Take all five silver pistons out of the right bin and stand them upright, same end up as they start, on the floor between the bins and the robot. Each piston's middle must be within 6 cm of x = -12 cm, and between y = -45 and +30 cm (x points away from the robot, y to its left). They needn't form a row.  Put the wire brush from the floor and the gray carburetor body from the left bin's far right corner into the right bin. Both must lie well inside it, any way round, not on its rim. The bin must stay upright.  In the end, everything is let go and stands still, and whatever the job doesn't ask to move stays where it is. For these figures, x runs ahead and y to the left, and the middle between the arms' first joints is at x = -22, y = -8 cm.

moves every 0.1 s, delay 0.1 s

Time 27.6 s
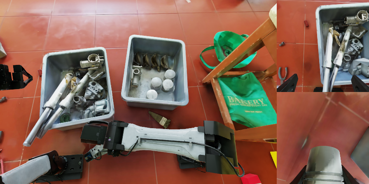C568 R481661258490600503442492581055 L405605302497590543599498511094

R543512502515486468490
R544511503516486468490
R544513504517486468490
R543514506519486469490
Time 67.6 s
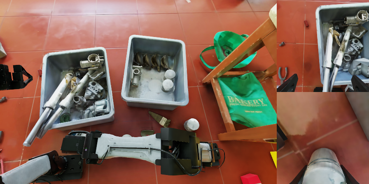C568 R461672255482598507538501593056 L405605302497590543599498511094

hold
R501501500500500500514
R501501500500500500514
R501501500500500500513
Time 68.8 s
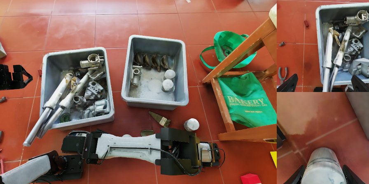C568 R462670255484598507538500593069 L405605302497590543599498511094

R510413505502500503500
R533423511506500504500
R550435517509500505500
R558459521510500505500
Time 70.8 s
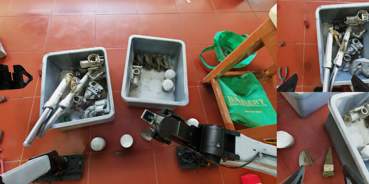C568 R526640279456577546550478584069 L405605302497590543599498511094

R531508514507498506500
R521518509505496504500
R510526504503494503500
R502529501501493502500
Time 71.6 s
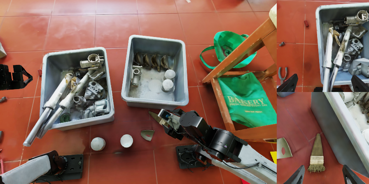C568 R539657283458576549551476582069 L405605302497590543599498511094

R491507502502496504500
R491504502502496504500
R491503502501497504500
R491501503501497504500
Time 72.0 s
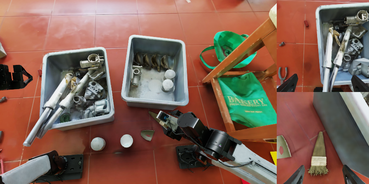C568 R539661282457577548550476583069 L405605302497590543599498511094

R492502503501498504500
R492502502501498503500
R492501502501498503500
R492498502502498504500
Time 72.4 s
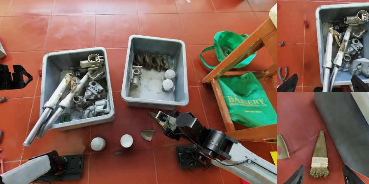C568 R539664283458578547550477584069 L405605302497590543599498511094

R493495503502498504500
R493493503502498504500
R493492503502498504500
R493492502502498504500
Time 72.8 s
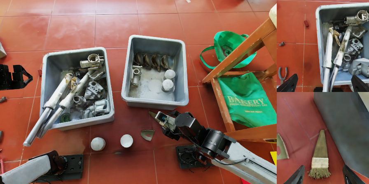C568 R539665283458578547550477584069 L405605302497590543599498511094

R493493502502498504500
R494493502502498504500
R495494501502498503500
R497496501
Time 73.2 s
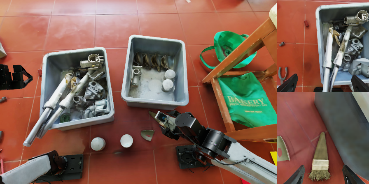C568 R537664283455576547549477584069 L405605302497590543599498511094

R499498500
hold
hold
hold
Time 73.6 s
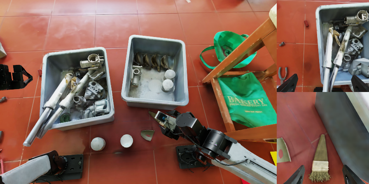C568 R537663283454575547549477584069 L405605302497590543599498511094

hold
R501507498495500498500
R501513496491500497500
R502520496487500496500
R500522496485500496500
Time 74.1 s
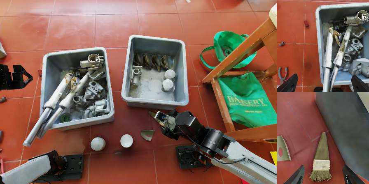C568 R538667282458580542549481585069 L405605302497590543599498511094

R498521499486500498500
R496520501487499500500
R494514504491499502500
R493510504495498503500
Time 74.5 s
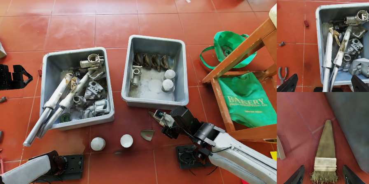C568 R539676282463589528550493586069 L405605302497590543599498511094

R493504502499497503500
R494501501500498503500
R497502499500499502460
R500503498499499500460
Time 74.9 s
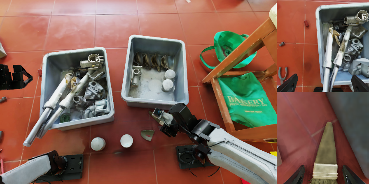C568 R537676283460587528549494587050 L405605302497590543599498511094

R501504497498499499460
R502505496498499499460
R502504496498500499460
R503504496498500499460
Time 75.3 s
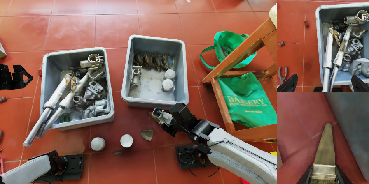C568 R537676284460587529548494587042 L405605302497590543599498511094

R503500495
R503495495
R503487494
R502480495
R499467496
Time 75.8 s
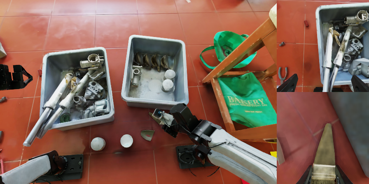C568 R539675282461588527548495587042 L405605302497590543599498511094

R498456498
R498465498
R501480498
R504494497498502498490
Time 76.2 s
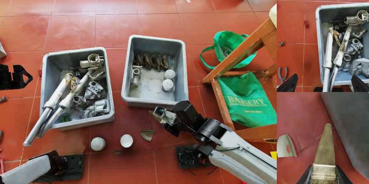C568 R537664282458586528547494588042 L405605302497590543599498511094

R503496498
R500494501
R499493503
R498492504
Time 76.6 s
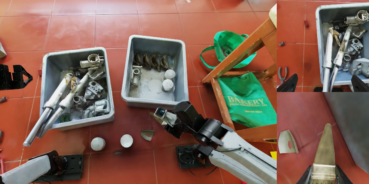C568 R538665280461588525548496588042 L405605302497590543599498511094

R498493505
R499495504
R500498502
hold
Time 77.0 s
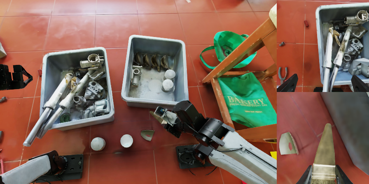C568 R538664281460588527549495587042 L405605302497590543599498511094

hold
hold
R500491500
R499482500
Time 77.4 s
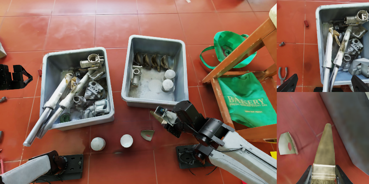C568 R538663281461588527549495587042 L405605302497590543599498511094

R499470500
R501465499
R503453498
R505443496498500497490
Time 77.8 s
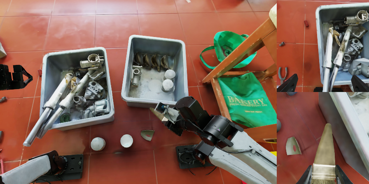C568 R536650283458586529549494587042 L405605302497590543599498511094

R501437500496504496490
R498438503494509495490
R493464509490516494490
R490485514488522494490
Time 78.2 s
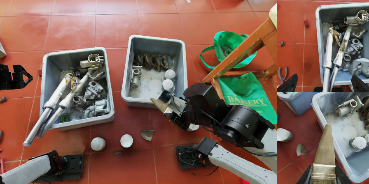C568 R532625286458585532553495584042 L405605302497590543599498511094

R489505518488526494490
R487511522490529496490
R487512526492530498490
R488509529494530500490
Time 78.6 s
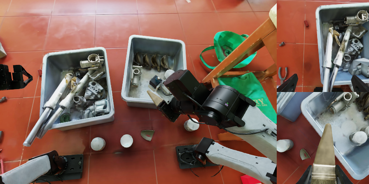C568 R527628292472592529572500569042 L405605302497590543599498511094

R489507533495530501490
R491508535495530502490
R495508537496529503490
R499509538496530503490
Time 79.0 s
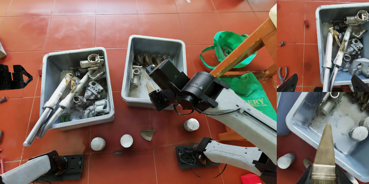C568 R523631301480594529588504547042 L405605302497590543599498511094

R502510539496529503490
R504512539496529503490
R506521537496527504490
R506530533497525504490
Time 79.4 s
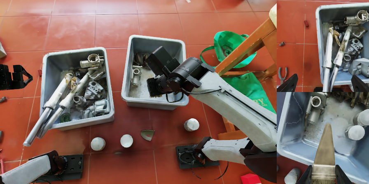C568 R523634312486595528598509519042 L405605302497590543599498511094

R505532528497520503490
R504540519498515502490
R504547513498510501490
R504552508499508501490
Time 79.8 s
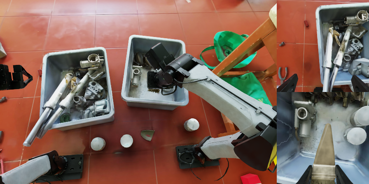C568 R524644319488595528599512503042 L405605302497590543599498511094

R502552508500505501490
R501548508501504501490
R500542507
R501535507
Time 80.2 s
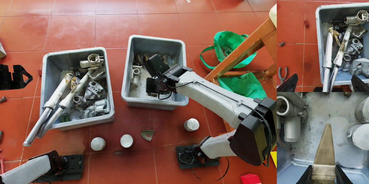C568 R524658319489596527599512499042 L405605302497590543599498511094

R502524505
R503521504
R504521503
R505524501
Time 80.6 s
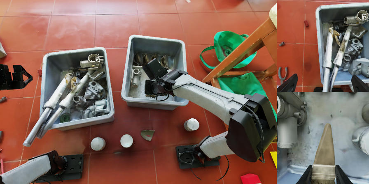C568 R523663321487595530599514499042 L405605302497590543599498511094

R507524499
R507521499
R507519499
R507519499
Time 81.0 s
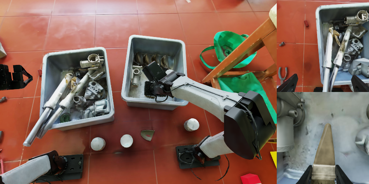C568 R523667321487595530599514499042 L405605302497590543599498511094

R507521498
R508519498498501498490
R508515497498501498490
R508512497
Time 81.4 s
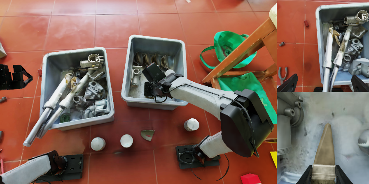C568 R523669321487595530599514499042 L405605302497590543599498511094

R508511497
R508511497498501498490
R508511496498501498490
R507510497498501498490
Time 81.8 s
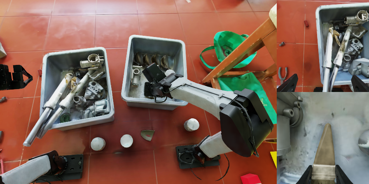C568 R523670321487595530599514498042 L405605302497590543599498511094

R505507498
R503504499
R503503498
R503503498
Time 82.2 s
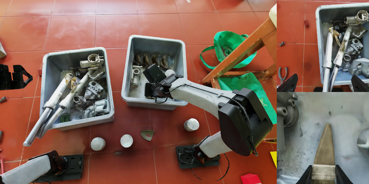C568 R524671321488595530599514498042 L405605302497590543599498511094

R503503497
R503503497
R502503497
R502503497
R502503497
R502503497
R502502498
R502502497499500499518
R502502498499500499518
R501502499499500499517
R498495504
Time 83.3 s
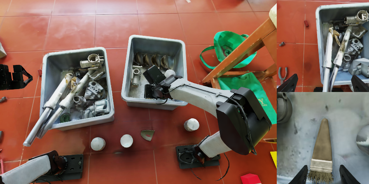C568 R526674318491596525599510497059 L405605302497590543599498511094

R495490507504500502500
R494490508504500503500
R494484508504500503500
R494478508504499503500
R495469507503499502500
R496464505502500502500
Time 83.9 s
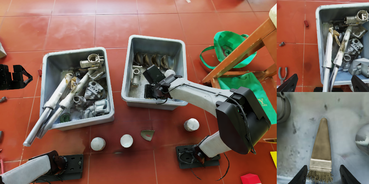C568 R525671320490596527599511497059 L405605302497590543599498511094

R501448504502502501506
R506435503502504500506
R519436506504511498507
R530446508505519497500
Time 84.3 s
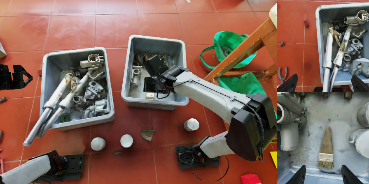C568 R524653324488594532599514495066 L405605302497590543599498511094

R540474508504524494500
R542494509504526493500
R540507511505527493500
R537512513506526494500
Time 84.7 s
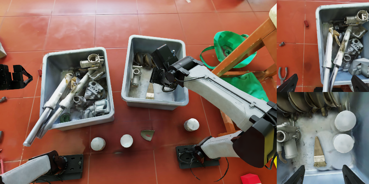C568 R536647328502592538596510472068 L405605302497590543599498511094

R527511509505520495500
R517515509505514497500
R510519507504510498500
R509523506502508498500
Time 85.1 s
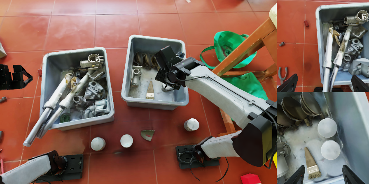C568 R542650329512591541590508457068 L405605302497590543599498511094

R508521506502507498500
R506517507503506498500
R505514505503505499500
R505513505502505499500
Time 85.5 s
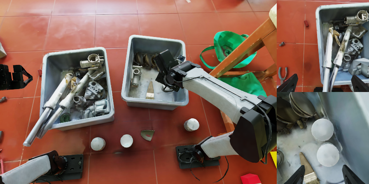C568 R544655331515590541588507453068 L405605302497590543599498511094

R506513504502504499500
R506513504501504498500
R506513502501504498500
R504510502501503498500
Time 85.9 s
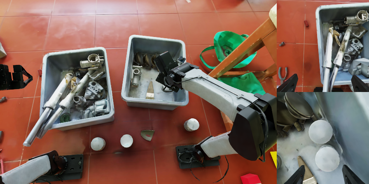C568 R545658331517590541586507450068 L405605302497590543599498511094

R503508501
R503506501
R502506500
R503506499
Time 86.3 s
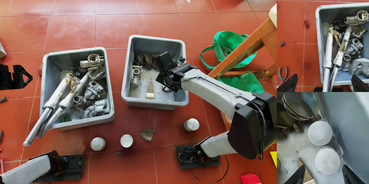C568 R545658332517589542586507449068 L405605302497590543599498511094

R503506499
R502505499
R501503500
hold
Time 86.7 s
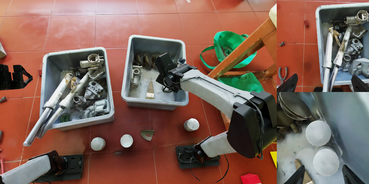C568 R546660332519589541585506448068 L405605302497590543599498511094

hold
hold
hold
R503507501497500500500
R506515502495500499500
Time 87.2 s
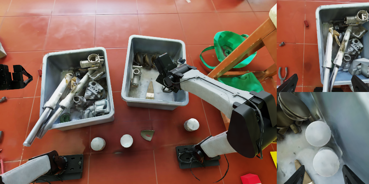C568 R546660332519589542585506448068 L405605302497590543599498511094

R506523502493500498500
R502527501492499498500
R498522500494498499500
R496515501495497500500
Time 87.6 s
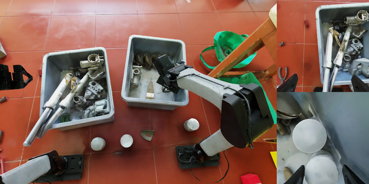C568 R549669332524591534584498446068 L405605302497590543599498511094

R496507502497497502500
R496503501498497502500
R496501501498498502460
R496500501498498502460
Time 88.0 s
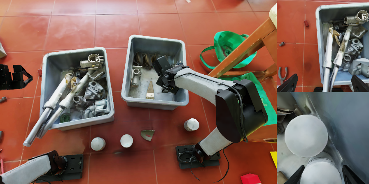C568 R549670332524591534584497446055 L405605302497590543599498511094

R496501500498498502460
R496501500498498502460
R496501500498498502460
R496496499498498502490
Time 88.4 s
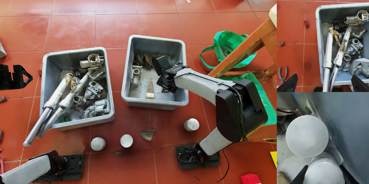C568 R549670332524591533584497446055 L405605302497590543599498511094

R496491499498498502490
R497483499
R498475501
R499462502
